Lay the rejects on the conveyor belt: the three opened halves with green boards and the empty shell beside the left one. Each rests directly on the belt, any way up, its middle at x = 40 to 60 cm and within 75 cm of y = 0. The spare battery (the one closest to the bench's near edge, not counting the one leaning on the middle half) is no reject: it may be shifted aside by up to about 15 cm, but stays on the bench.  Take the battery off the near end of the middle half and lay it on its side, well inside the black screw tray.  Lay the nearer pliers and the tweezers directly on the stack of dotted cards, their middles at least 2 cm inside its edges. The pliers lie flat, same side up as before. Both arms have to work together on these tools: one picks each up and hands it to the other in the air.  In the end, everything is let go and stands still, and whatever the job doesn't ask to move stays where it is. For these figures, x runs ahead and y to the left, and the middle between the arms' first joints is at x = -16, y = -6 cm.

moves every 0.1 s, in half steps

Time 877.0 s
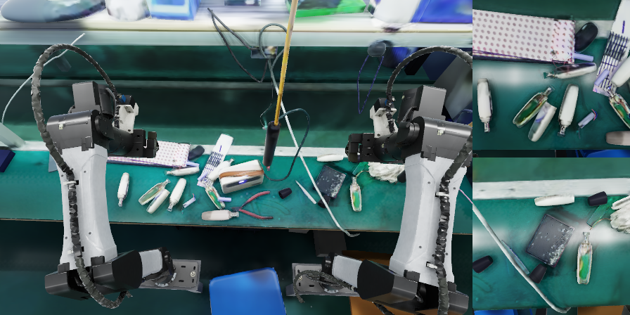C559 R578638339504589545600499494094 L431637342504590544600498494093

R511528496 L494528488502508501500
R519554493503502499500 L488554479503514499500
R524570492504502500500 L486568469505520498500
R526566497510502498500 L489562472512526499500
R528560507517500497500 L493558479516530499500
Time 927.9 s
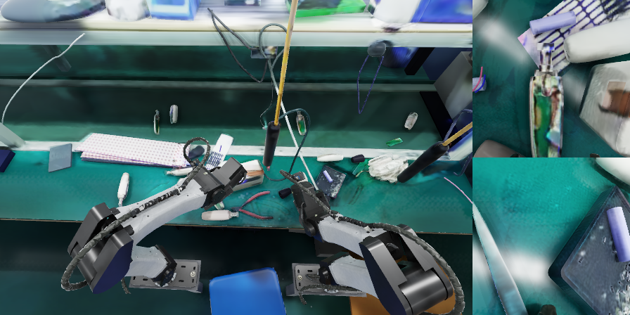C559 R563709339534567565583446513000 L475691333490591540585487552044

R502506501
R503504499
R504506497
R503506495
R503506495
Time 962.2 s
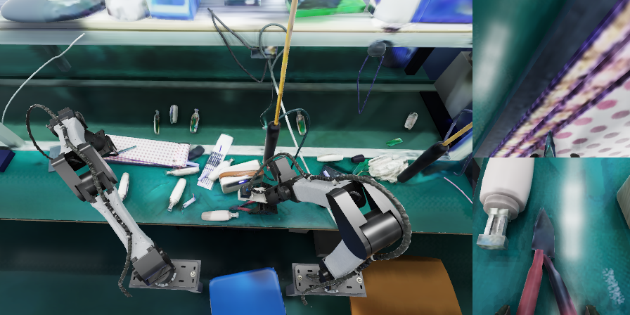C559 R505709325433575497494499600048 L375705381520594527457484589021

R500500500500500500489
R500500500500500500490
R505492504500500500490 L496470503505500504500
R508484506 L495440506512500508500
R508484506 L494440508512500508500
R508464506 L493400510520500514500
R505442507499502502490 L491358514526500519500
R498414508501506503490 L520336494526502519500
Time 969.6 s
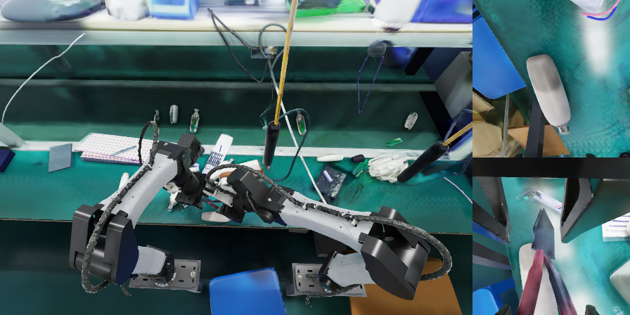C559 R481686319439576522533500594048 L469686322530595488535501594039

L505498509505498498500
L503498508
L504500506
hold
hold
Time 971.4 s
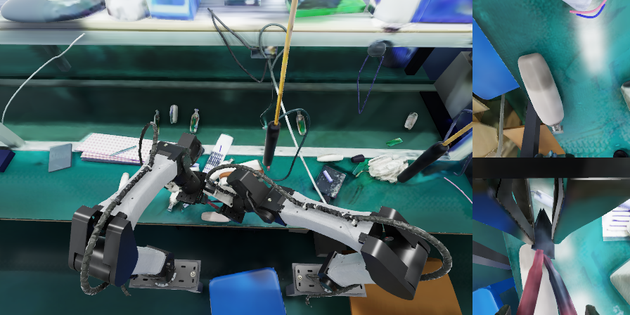C559 R481686319439576522533500594047 L470686323531594491535498594015

R500500500500500500529
R500500500500500500529
R500500500500500500520
hold
hold
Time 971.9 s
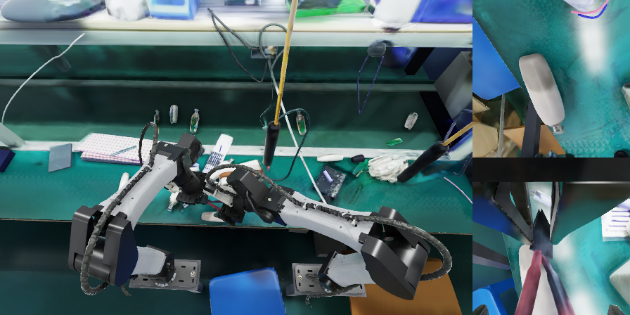C559 R481686319439576522533499594076 L470686323531594490535498594015

hold
R512488494 L474494512
R522476491 L446492525
R523476489 L448490524
R533472487 L446492534
R540476482 L442496537500508500490
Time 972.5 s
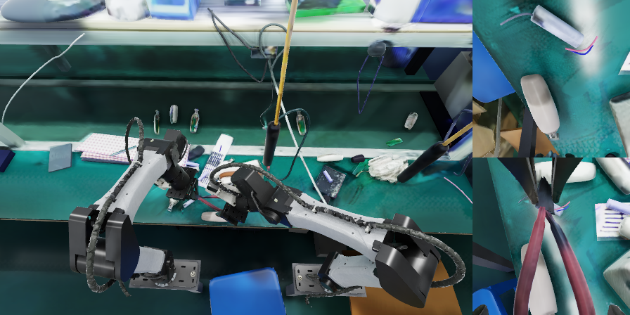C559 R484681318438574524534498594076 L461685327532594492532497595015

R538484481 L445498536
R540484477 L442500543502504501490
R543488474495498496500 L443500548504504502490
R549488472494498495500 L435502557504500502490
R538496476494498495500 L450502545
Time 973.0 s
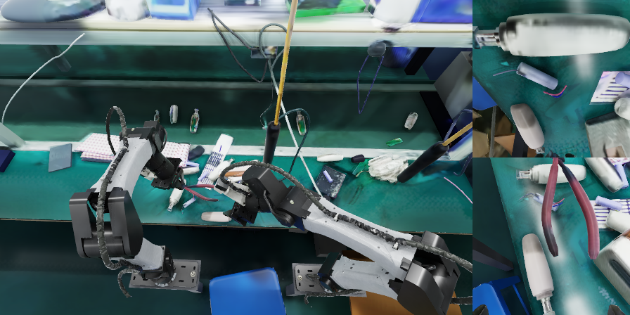C559 R490674316437573526535497594076 L449685336532595495529495596015

R542500473492496494500 L450504545502500501490
R546502469492496494500 L448504548502500501490
R554494466492496494500 L435506562504498500490
R543498470494496495500 L451506545
R527514475492496494500 L452506544504500502490
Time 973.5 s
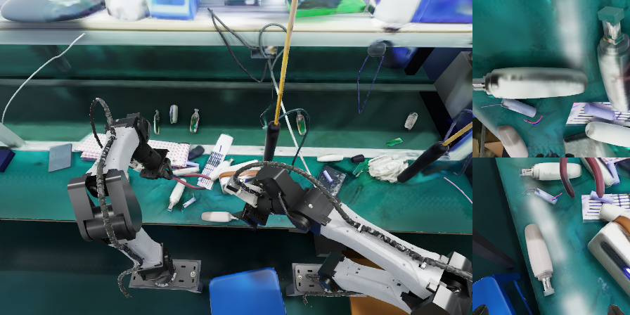C559 R496669313436573526535497594076 L439685344532595498526493596015

R516524481491496491500 L447506550504498502490
R511526486491496491500 L435508566504496502490
R511524487492496494500 L446510547
R508522488494496495500 L450510545502498501490
R507518490494498495500 L447508546502498501490
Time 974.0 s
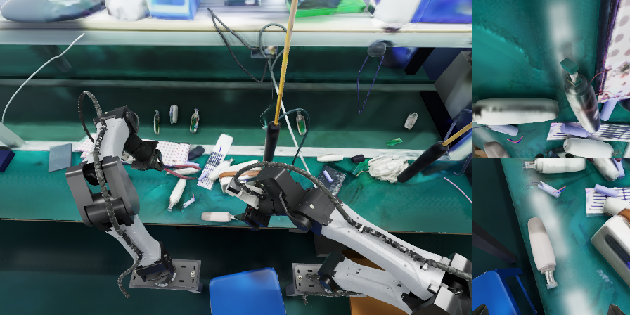C559 R498670312437574524534498594076 L429686354532595502523490597015

R506518492495498496500 L433508561504496500490
R505514494 L448510544
R502510496 L451512541501498498490
L450510545501496498490
L437510561503494499490
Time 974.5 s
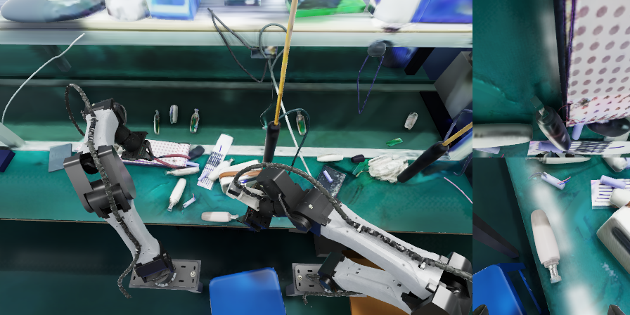C559 R498672311439576522533499594076 L418686364531595507519487597015

L451514543
L455524538499496497490
L454530540499496497490
L443536555502496496490
L446552547493496497490
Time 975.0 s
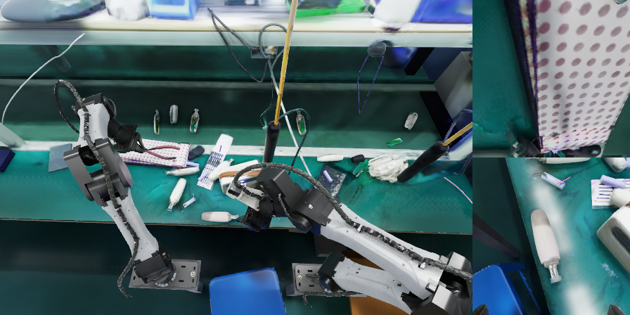C559 R498672311439576522533499594076 L407689374529595510515485598015

L459560534487498496490
L474560521484500497490
L483552507484502497490
L486544502486502498490
L488540501489502499490
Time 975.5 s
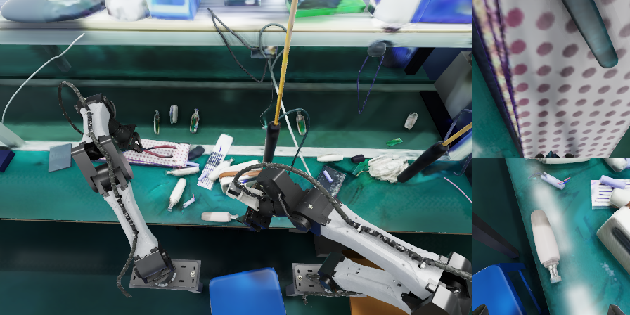C559 R498672311439576522533499594076 L402697379531595505514490598015

L490538497491500500490
L491538496491500500490
L490538497491500500490
L492536498493500501490
L491538500494500499490
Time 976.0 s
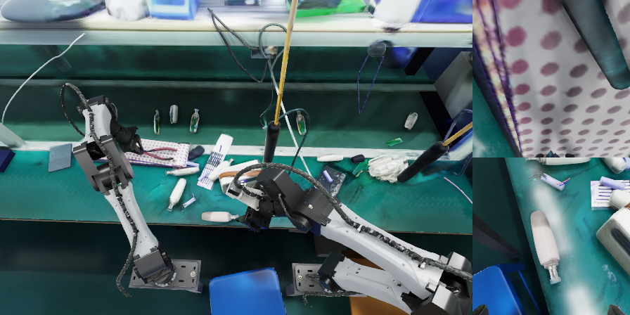C559 R498672311438576522533499594076 L402701378531595502515493599015

L493534501
L493536501
L493534501
L494534499
L495532497496500500519
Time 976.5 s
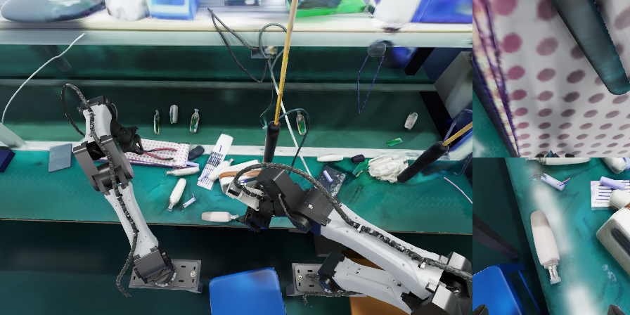C559 R498672311438576522533499594076 L402701379531595502515493599016

L495532497496500500519
L495530497496500500515
L494528499
L494526499
L496522498
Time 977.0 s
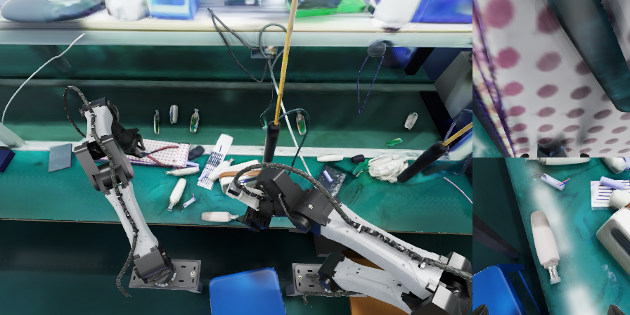C559 R498672311438576522533499594076 L402705379531595501515494599032

L496510498
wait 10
L496472505507500503500
L494446508513500506500
L492408512522500510500
L490372515531500515500
L500354509535498524500
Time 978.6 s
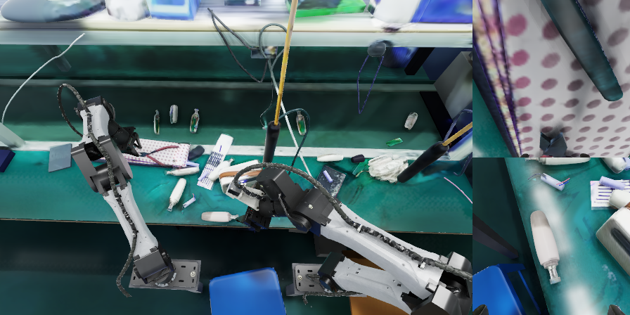C559 R498672311439576522533499594076 L399698379527596506515489598032

L509356500535498528500
L512378488530494534500
L511398487528490538500
L512430499522492528500
L509450513517494519500
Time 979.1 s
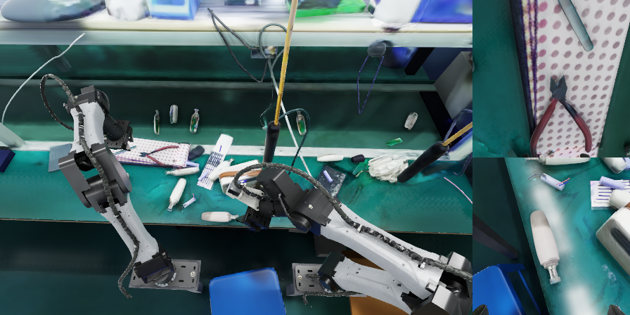C559 R498672311439576522533499594076 L399681373508598519515480597032

L505464522515496510500
L507474517511498505500
L514476511510500503500
L515476510508500502500
L516476508508500502500
